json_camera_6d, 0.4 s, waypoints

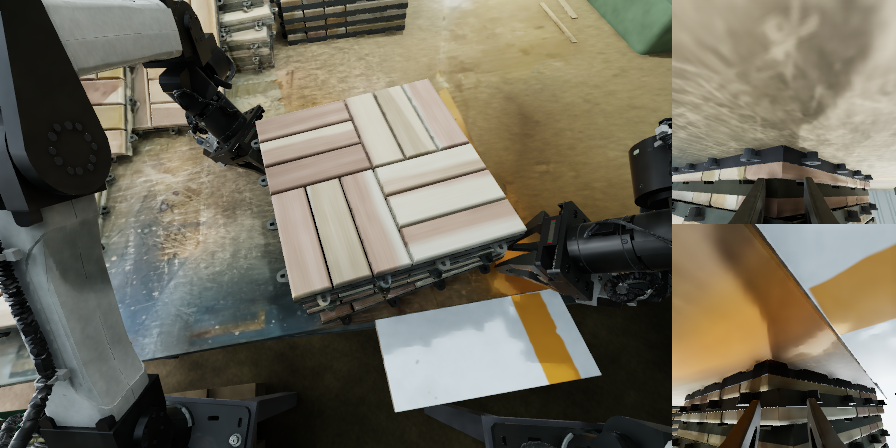R 242 46 421, -46 20 87, -44 80 -42, 34. L -112 -100 530, 57 55 61, 35 -83 43, 28. Camera 453, -6 -46 -89
{"right": {"position": [0.242, 0.046, 0.421], "rotation": [0.774, 0.568, 0.279, -0.436, 0.798, -0.415], "gripper": 0.034}, "left": {"position": [-0.112, -0.100, 0.530], "rotation": [-0.743, 0.038, 0.668, 0.346, -0.833, 0.433], "gripper": 0.028}}

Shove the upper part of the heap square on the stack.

{"right": {"position": [0.241, 0.040, 0.421], "rotation": [0.775, 0.571, 0.270, -0.441, 0.795, -0.416], "gripper": 0.033}, "left": {"position": [-0.090, -0.075, 0.502], "rotation": [-0.695, 0.142, 0.705, 0.355, -0.785, 0.508], "gripper": 0.027}}
